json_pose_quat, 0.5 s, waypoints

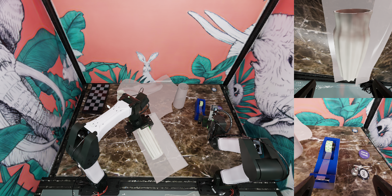R 376 -328 105, 91 -22 -35, -19 -97 13, 97. L 238 92 145, -8 -23 -97, 44 -88 17, 97. Camera -133 66 879, 64 0 -77, 0 -100 1
{"right": {"position": [0.376, -0.328, 0.105], "rotation": [0.107, 0.822, -0.040, 0.558], "gripper": 0.097}, "left": {"position": [0.238, 0.092, 0.145], "rotation": [0.105, 0.967, 0.221, -0.066], "gripper": 0.097}}

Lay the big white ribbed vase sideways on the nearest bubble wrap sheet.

{"left": {"position": [0.195, 0.128, 0.183], "rotation": [0.164, 0.963, 0.210, -0.030], "gripper": 0.098}}
